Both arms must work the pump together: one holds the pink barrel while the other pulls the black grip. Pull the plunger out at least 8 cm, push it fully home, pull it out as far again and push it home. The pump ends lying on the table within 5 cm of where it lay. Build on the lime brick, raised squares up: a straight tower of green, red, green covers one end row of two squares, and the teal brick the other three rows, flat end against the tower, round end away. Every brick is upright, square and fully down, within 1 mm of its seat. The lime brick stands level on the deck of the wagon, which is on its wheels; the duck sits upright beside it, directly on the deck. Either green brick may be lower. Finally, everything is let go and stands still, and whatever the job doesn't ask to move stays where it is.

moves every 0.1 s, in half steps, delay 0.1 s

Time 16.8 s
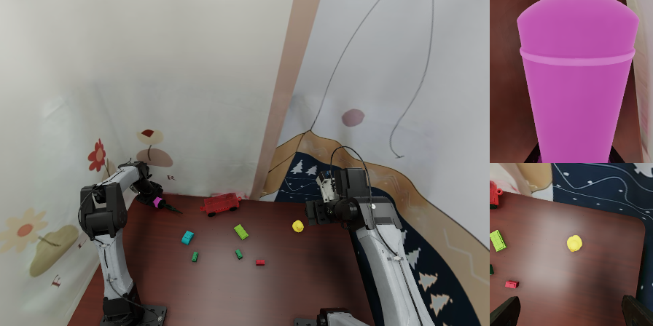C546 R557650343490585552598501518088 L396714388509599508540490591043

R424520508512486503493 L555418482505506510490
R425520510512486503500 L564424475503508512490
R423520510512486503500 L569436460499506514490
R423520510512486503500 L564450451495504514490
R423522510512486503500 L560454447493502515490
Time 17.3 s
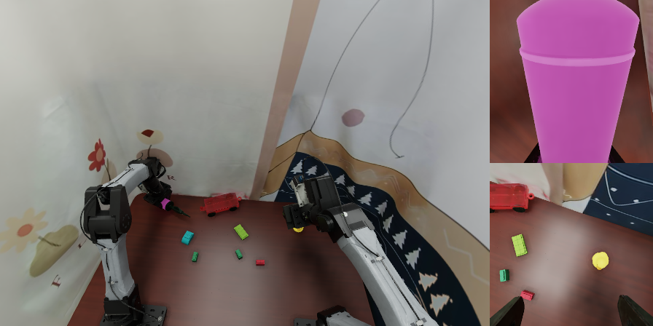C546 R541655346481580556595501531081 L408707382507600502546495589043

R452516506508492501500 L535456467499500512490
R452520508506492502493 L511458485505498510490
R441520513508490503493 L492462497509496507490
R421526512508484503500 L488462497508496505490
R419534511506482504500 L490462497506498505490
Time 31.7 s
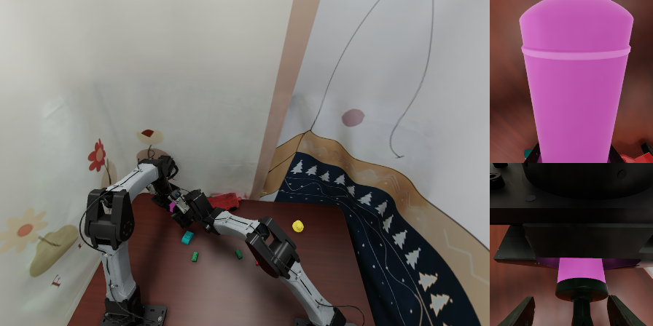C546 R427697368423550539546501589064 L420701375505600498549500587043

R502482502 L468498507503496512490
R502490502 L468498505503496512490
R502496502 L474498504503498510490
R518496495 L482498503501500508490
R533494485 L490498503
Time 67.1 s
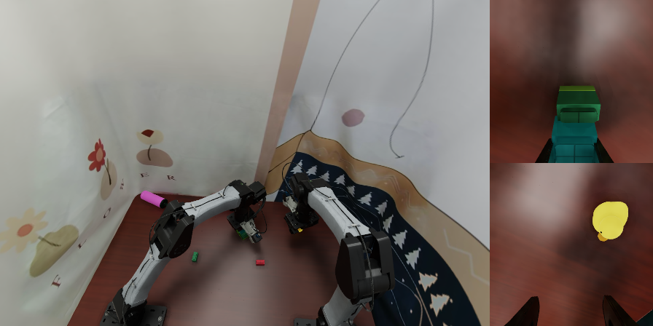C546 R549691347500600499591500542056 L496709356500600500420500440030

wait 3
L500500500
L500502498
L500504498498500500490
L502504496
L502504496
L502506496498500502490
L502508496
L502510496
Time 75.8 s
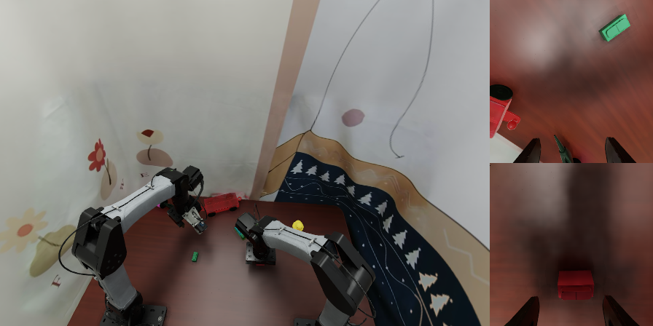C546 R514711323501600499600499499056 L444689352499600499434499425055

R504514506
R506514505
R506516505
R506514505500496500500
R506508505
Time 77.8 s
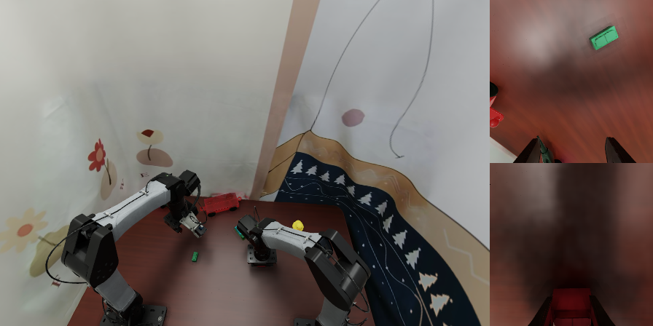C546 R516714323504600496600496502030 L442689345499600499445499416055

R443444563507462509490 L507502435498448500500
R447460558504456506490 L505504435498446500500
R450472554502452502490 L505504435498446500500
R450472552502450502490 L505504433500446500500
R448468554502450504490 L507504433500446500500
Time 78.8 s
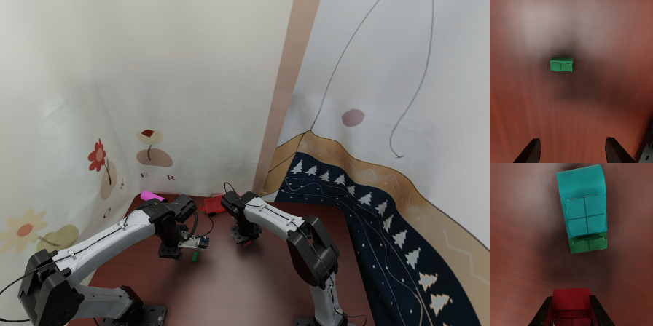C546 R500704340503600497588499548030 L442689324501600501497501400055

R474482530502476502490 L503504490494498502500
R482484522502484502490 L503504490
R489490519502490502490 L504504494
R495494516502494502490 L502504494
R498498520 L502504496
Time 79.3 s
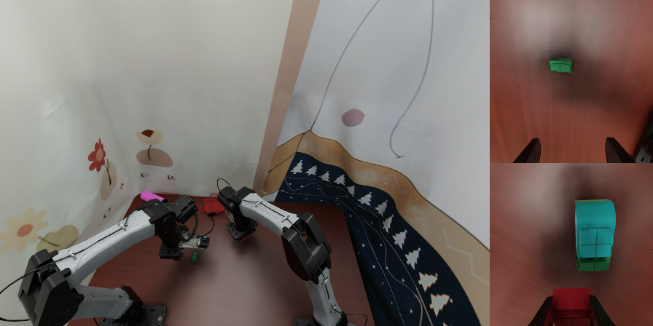C546 R497703344502600498582499558030 L443689323500600501499501400055

R498500520 L502504498
R498502520502496502490
R493498519504496504490
R491492515504496504490
R491492511
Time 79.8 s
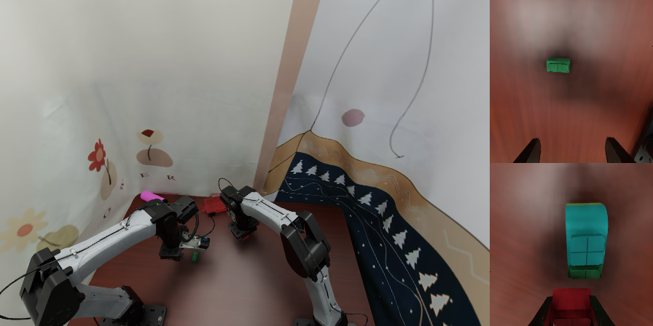C546 R499705346503600497581499559030 L443689323500600500499500400055

R491492509
R491492509
R491490509
R491492509
R494494504
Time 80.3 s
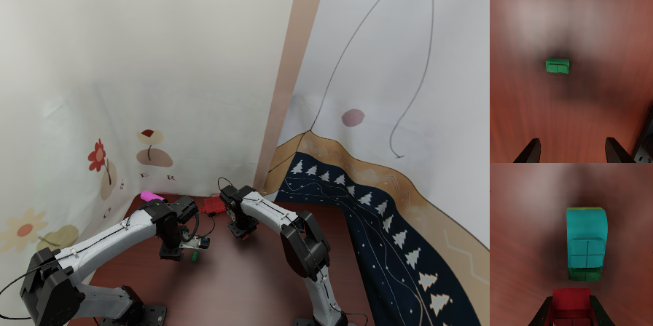C546 R498705346502600498580500560030 L443690323500600499499499400055

R498496502
hold
hold
hold
hold
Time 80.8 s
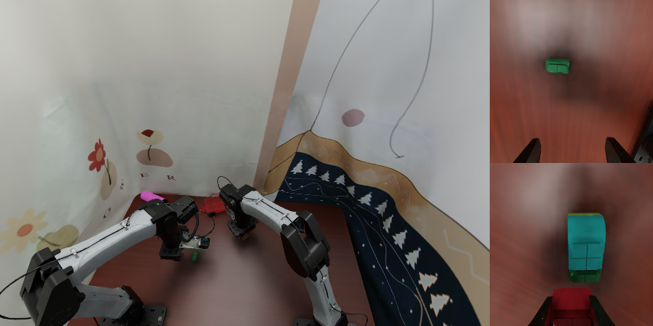C546 R497704347501600499580500560030 L443690323500600499499499400055

hold
R502504504
R503506510502500502490
R505506510
R507506513
R507508513502500502490
R505508516
R505508514504500502490
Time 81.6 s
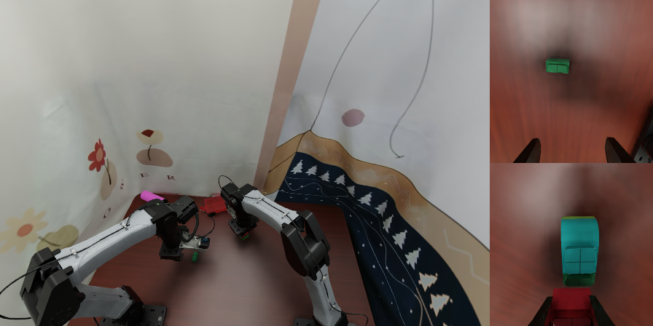C546 R498704349501600499580500560030 L443690323500600499499499400055

R503508510
R504506506
R506506502
R506506502
R506506502
R506506502
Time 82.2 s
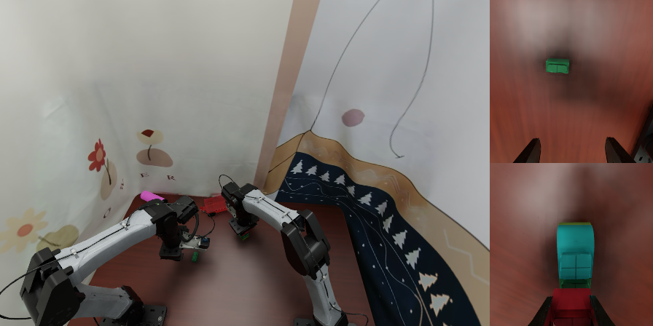C546 R498705350500600501580500560030 L443690323500600499499499400055

R506506500
R506506496
R506506496
R504504496
hold
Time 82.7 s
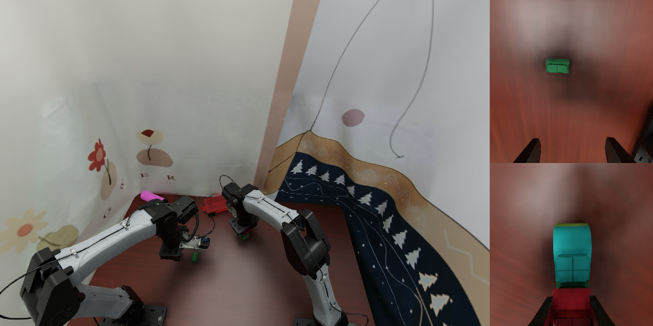C546 R499706351500600501580499560030 L443690323500600499499499400055

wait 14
R500500500
R500502500
R500504500498500500490
R500504500
R502508498496500498490
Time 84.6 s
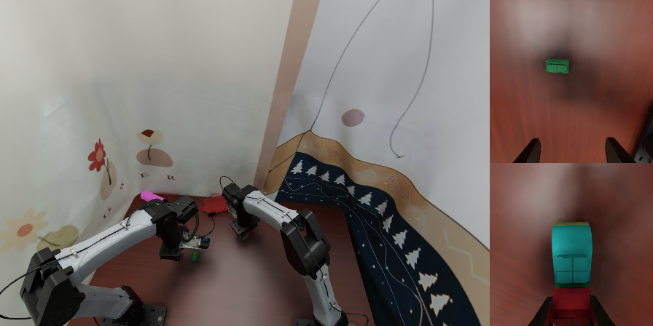C546 R499706350501600501580499560030 L443690323500600499499499400055

R504514496494500496490
R504514498
R502514500
R502516502
R502516504494500496490
R502522502494500496490
R502526502492500495490
R507542489487500491490
R512554479485500489490
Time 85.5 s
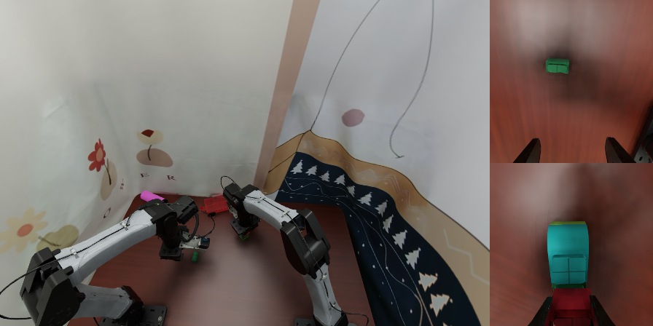C546 R500707351501600500580499560030 L443690323500600499499499400055

R516560475483500487490
R516560475483500487490
R516558475483500487490
R509540483489500493490
R501520492494500496490
R498514496496500498490
R494506500498500500490
R494506500
R494506500
R494506500
R496506500
R496506500
R496506500
R496506500
R494506500
R496512496
R500516494496500498490
R493516493
R489516489
R487516487
R487518489496500496490
R487524485494500496490
R487528483492500495490
R500546480487500491490
R510560477483500489490
R516564475481500487490
R516564475481500487490
R512564473481500487490
R505544482487500491490
R499526490492500497490
R496518494494500498490
R492512499496500500490
R492512497
R492512497
R492512497
R492512497
R492512497
R492512497
R492512497
R492512497
R496498500500500500490
R498486502502500502490
R496480500
R494476498
R492478495
R488478495
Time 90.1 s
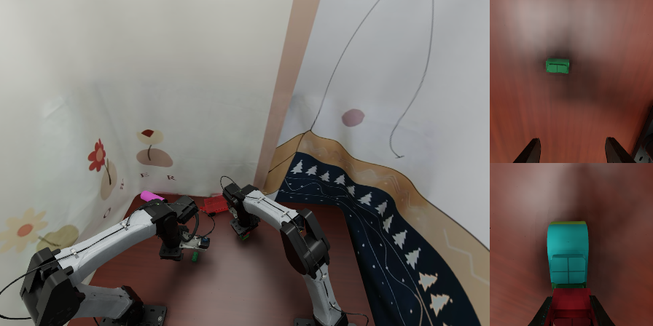C546 R500707350502600500580499560030 L443689323500600499499499400055

R488480495
R490480497
R492484499
R492488503
R492490505
R493494507504500504490
R491494507
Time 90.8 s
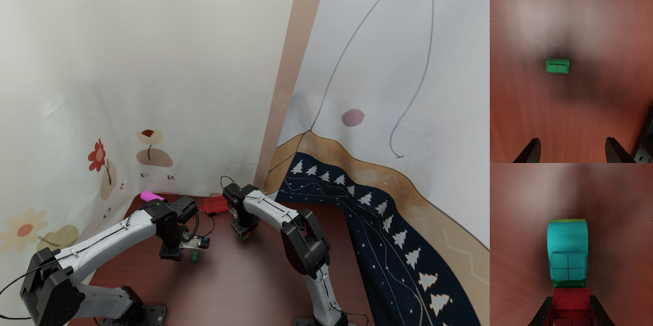C546 R500706350502600500580499560030 L443689323500600499499499400055

R492494503
R494494498
R494494498
R494494498
R494494498
R496494498
R496494500
R498494500
R498494500
R498494500
hold
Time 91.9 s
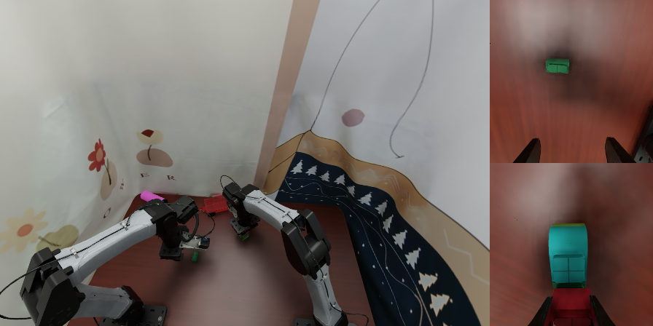C546 R499706351500600501580499560030 L443689323500600499499499400055

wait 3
R496500496
R492500495
R492500495
R494500496
hold
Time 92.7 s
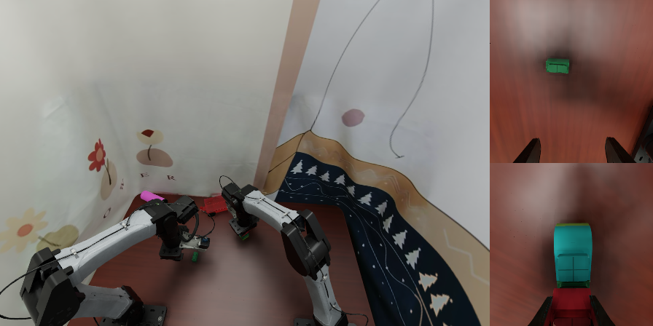C546 R498705350500600502580499560031 L443689323500600499499499400055

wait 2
R500502500
R500506500498500498490
R500508500
R500510500
R502516496496500496490
R505522494494500495490
R510522497494500495490
R514522501494500495490
R516524503494500495490
R518524501494500495490
R520530498492500495490
R524536498491500493490
R523552484485500489490
R520566474483498485490
R516566473483498485490
R516560477483500487490
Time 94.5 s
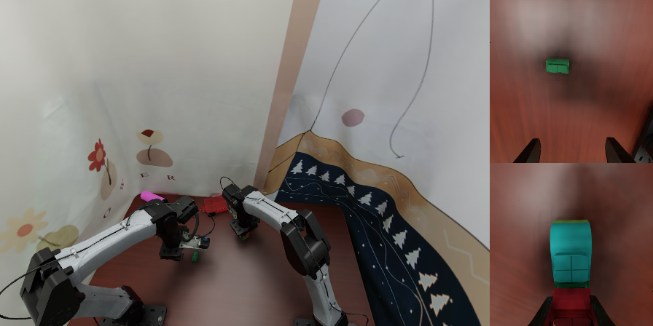C546 R499707350501600500581499559031 L443689323500600499499499400055

R518560478483500487490
R511540487489500491490
R504522496494500496490
R500514500496500498490
R496506504500500500490
R496508504
R496508504
R496508504
R496508504
R496508504
R496508504
R496508502
R496508504
R498508502
R500508500
R500508500
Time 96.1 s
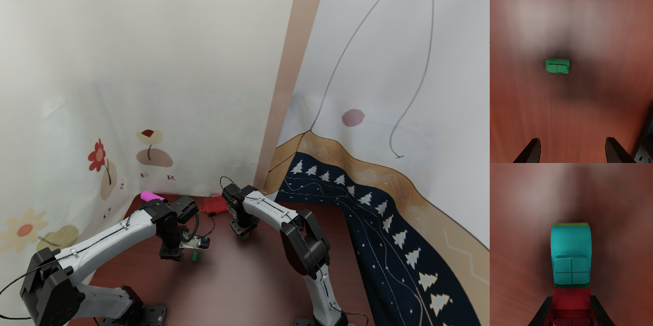C546 R499707350501600501581499559031 L443689323500600499499499400055

R502506498
R502506498
R502506498
R502506498
R502504498
hold
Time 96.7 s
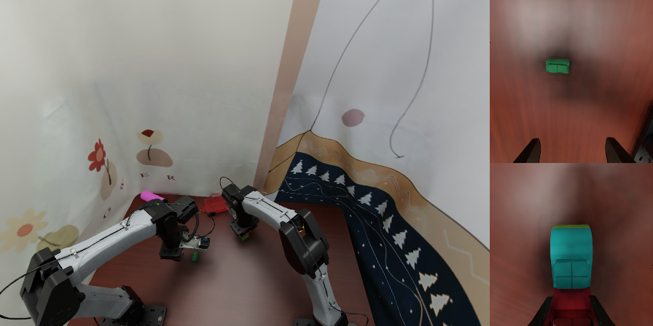C546 R499708351501600500581499559031 L443689323500600499499499400055

hold
hold
R500498498498500500526 L506512505
R500498498498500500526 L515526511
R500482500500500500516 L525550516
R498466502 L534568517
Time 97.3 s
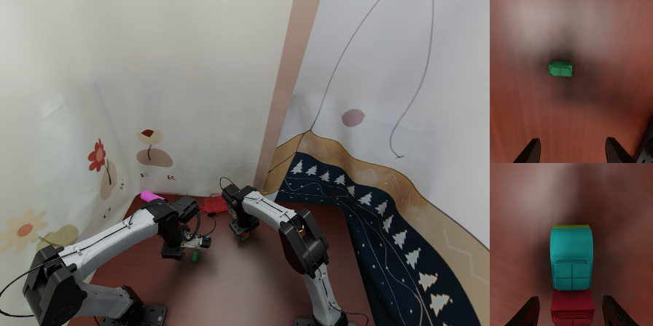C546 R499708350502600500581499559055 L444691325501600500499500400055

R496466504 L520560504
R496446506 L516564499494496504500
R500426506 L523568506
R499428510 L516562501496498504500
R525448510504510506500 L501544488493498507500
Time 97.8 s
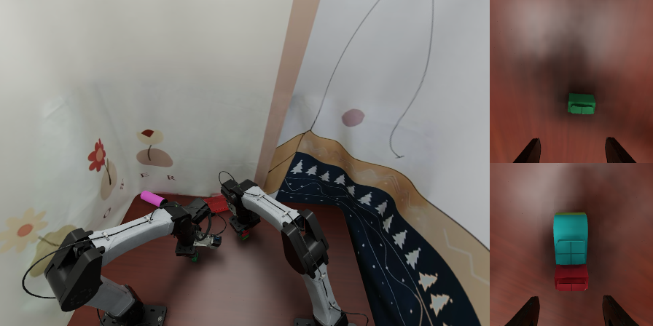C546 R499701350504600498581498559055 L451701330502600502499503400055

R560466501502520504500 L495522486494498504500
R578468496502524502500 L495514488
R592464493502528504500 L495514488
R590466493504528504500 L495514488
R586474491502528504500 L495514488
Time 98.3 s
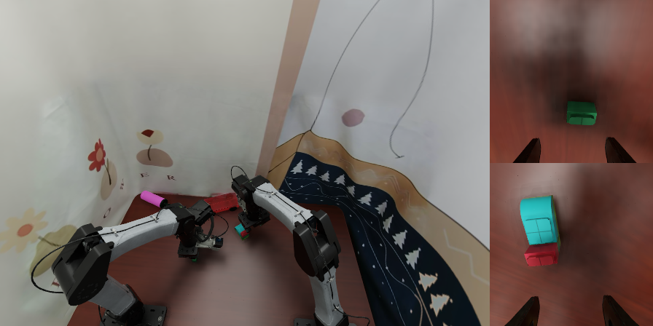C546 R510696350503600498587498550055 L452704330501600500499500400055

R588478491502528504500 L495514490
R589480489504528504500 L497510492
R587480489504528504500 L498504496
R587478489504528504500
R585480489504528504500
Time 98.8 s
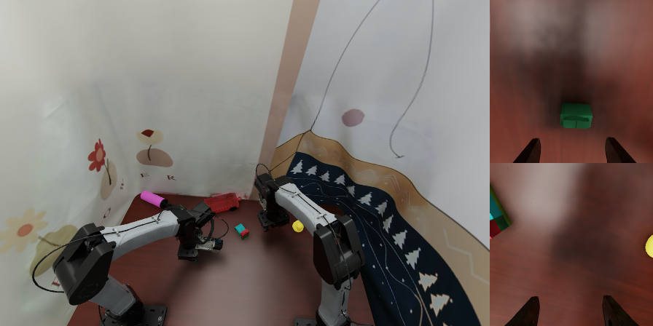C546 R527694349503600497594498533055 L451706328500600499499499400055

R581484487502526504500
R555486490502518504500
R545486488502514504500
R541488487502512504500
R543488486502512504500
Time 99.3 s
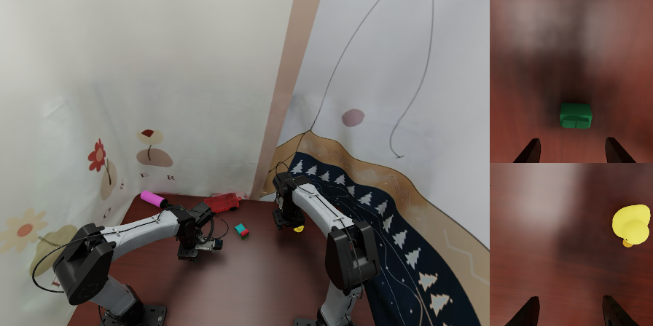C546 R539692349502600497598498521055 L451706328500600499499499400055

R539488487504512504500
R531488487504510504500
R527488488504508504500
R525490490502506504500
R525490490502506504500
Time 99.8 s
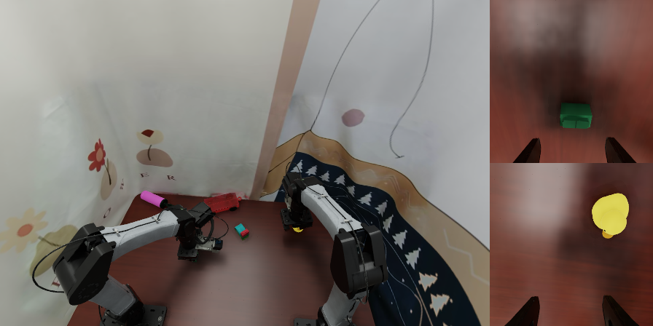C546 R546692348502600497599498513055 L451706328500600499499499400055

R525490488502506504500
R521490486
R515490487
R509492487
R507492487
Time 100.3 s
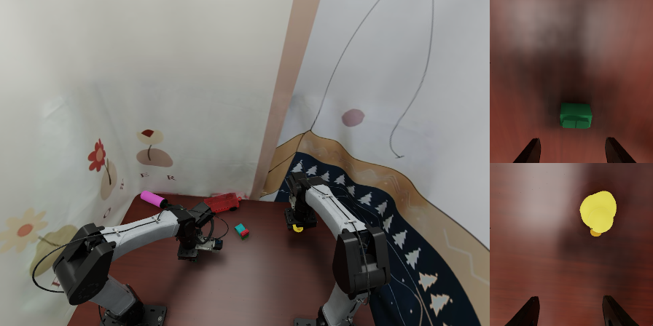C546 R549691348502600497600498509055 L451706328500600499499499400055

R505492488
R505492488
R503492492
R502496496
hold
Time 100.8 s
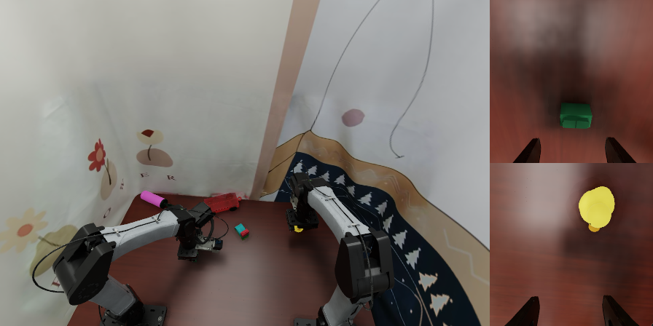C546 R550690347501600498600499510055 L451706328500600499499499400055

hold
hold
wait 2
L500508500500504500500
L500514498502506500500
L500522498500508500500
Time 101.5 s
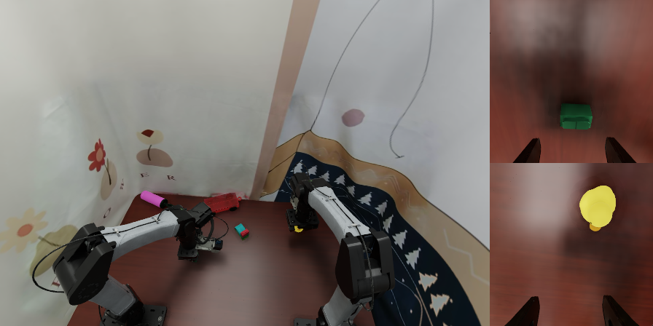C546 R550690346500600498600500510055 L451707328500600499499499400055

L500524496500510502500
L500524498500512502500
L498522496498510504500
L498524496498510504500
L500524496498508504500
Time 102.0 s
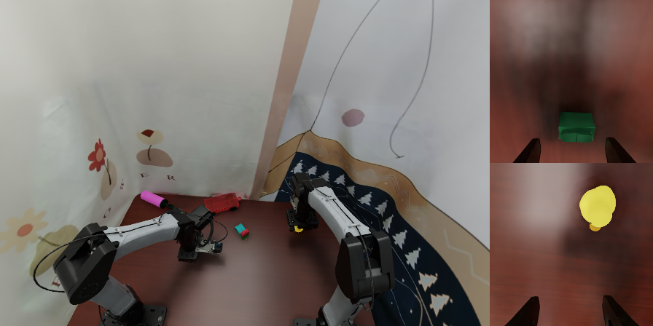C546 R550690346500600498600500510055 L451710328501600501496501400055

L500524496498506504500
L500522496498506504500
L500516496498506504500
L498512496498506504500
L500510498498506504500
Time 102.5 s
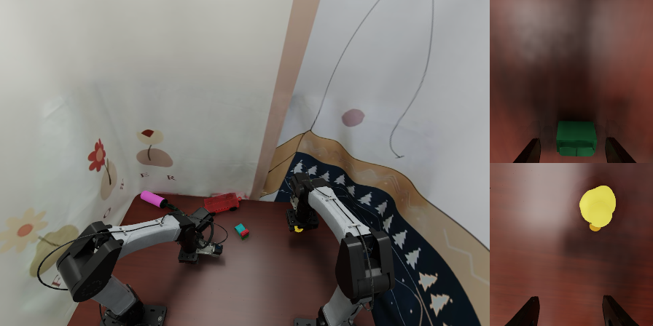C546 R550690346500600498600500510055 L451713328501600500495500400055

L500508498498504504500
L500508498
L500506498
L500506500
hold
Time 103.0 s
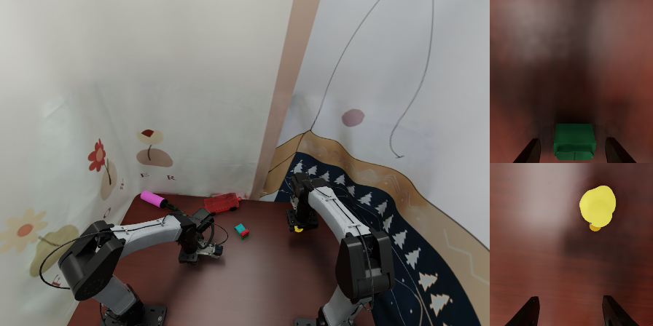C546 R550690346500600498600500510055 L451714328500600499494499400055

hold
hold
hold
hold
R502504502508502499500 L502498502500500498462
R504506506514502501500 L502498502500500498462
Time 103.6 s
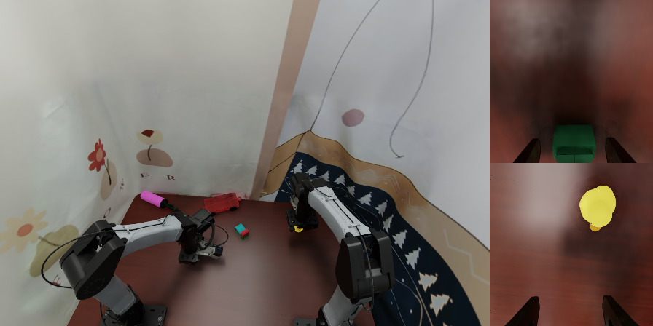C546 R550691347500600499600500510055 L451714328499600499493499400046

R508510505524500502500 L504480502500502498482
R513512507532500501500 L506464504500504498488
R514514503532500499500 L532450522502516498488
R516514503530500500500 L559444539504528496488
R516514501522500496500 L561454539505528494490
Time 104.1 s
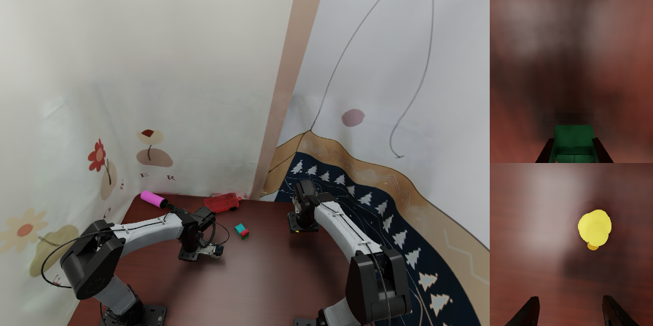C546 R550693349496598519600502509055 L451712328497600498491498400030

R518516501522500496500 L559468535502532498490
R516516505528498496500 L559472535500536500490
R516514503522498496500 L555476536500532498490
R516514501522498496500 L557476536502536498490
R517516507526500496500 L561472537500540500490
